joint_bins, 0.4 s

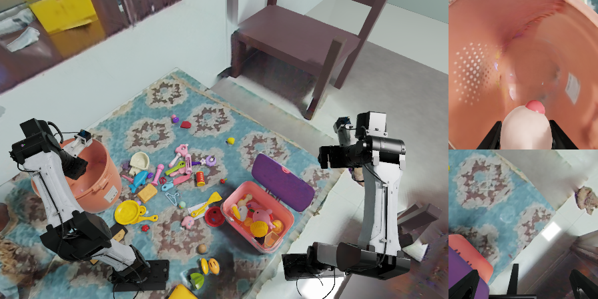R joints -13 77 98 -85 -5 -12, 273 -358 310, 45 -1 -89, 0 -100 1, 95. L joints 33 93 105 -82 0 57, 290 498 270, 28 18 -94, -36 -89 -28, 49. Camera -113 4 979, 54 -1 -84, -3 -100 -1

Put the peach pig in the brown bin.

128 128 128 128 128 128 255 132 136 128 128 128 133 16
